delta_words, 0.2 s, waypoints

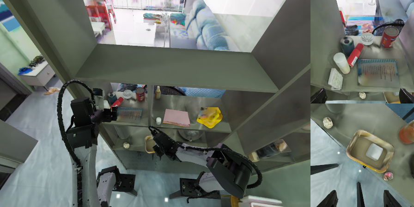R 49 811 296, -25 85 45, 80 -8 60, 60. L -223 508 370, 4 52 85, 100 0 -5, 93. Camera 1127, 2 79 62, 100 -3 0

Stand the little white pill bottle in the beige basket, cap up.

R right 13 up 64 away 16 tipnear 1 cw 9 tipleft 2 close 8 L right 0 open 1
